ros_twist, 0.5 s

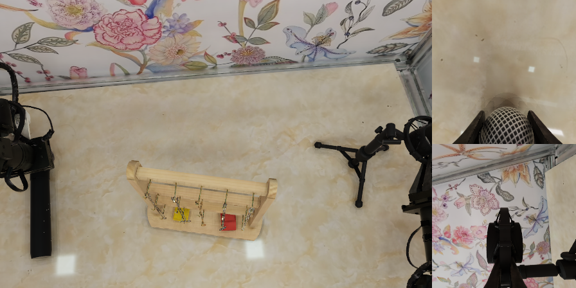R 413 -414 172, 98 -19 2, 6 20 -98, 9. L 545 383 33, 31 6 -95, 18 -98 -1, 51. Camera 233 -2 766, 39 -3 -92, -9 -100 -1

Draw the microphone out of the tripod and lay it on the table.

right_twist: {linear: {x: 0.000, y: -0.001, z: 0.000}, angular: {x: 0.00, y: 0.00, z: 0.00}}
right_gripper: {position: 0.000}
left_twist: {linear: {x: 0.000, y: 0.000, z: 0.000}, angular: {x: 0.00, y: -0.01, z: 0.00}}
left_gripper: {position: 0.040}
